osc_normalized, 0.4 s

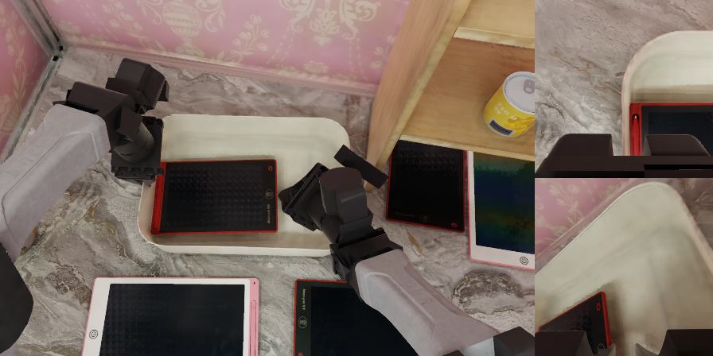R 474 14 32, 68 45 -58, -2 -77 -63, 22. L 441 261 66, 24 9 -97, 17 -98 -5, 4. Camera 165 -6 775, 42 8 -91, 19 -98 1

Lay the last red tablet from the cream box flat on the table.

[-0.030, 0.209, 0.340, 0.613, 0.046, -0.003, -0.32, 0.002, 0.014, -0.001, 0.005, 0.009, 0.008, 1.00]
